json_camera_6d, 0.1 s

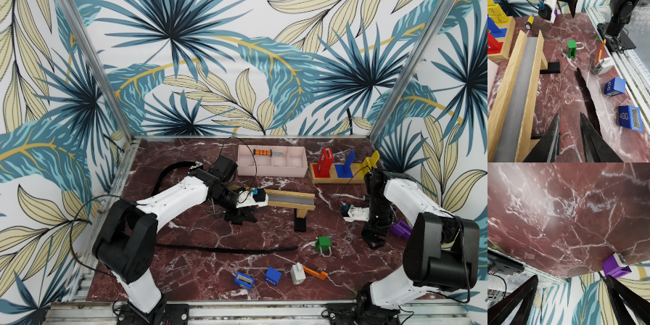R 438 237 823, 26 76 60, 56 -62 55, 92. L 33 169 803, 72 53 45, -16 76 -64, 29. Camera 865, 1 -63 -77
{"right": {"position": [0.438, 0.237, 0.823], "rotation": [-0.786, -0.194, 0.588, 0.562, -0.622, 0.545], "gripper": 0.092}, "left": {"position": [0.033, 0.169, 0.803], "rotation": [0.674, -0.390, -0.628, -0.156, 0.755, -0.637], "gripper": 0.029}}

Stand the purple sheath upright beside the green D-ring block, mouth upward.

{"right": {"position": [0.478, 0.220, 0.840], "rotation": [-0.740, -0.245, 0.627, 0.625, -0.597, 0.504], "gripper": 0.093}, "left": {"position": [0.033, 0.169, 0.803], "rotation": [0.673, -0.390, -0.629, -0.158, 0.755, -0.637], "gripper": 0.030}}
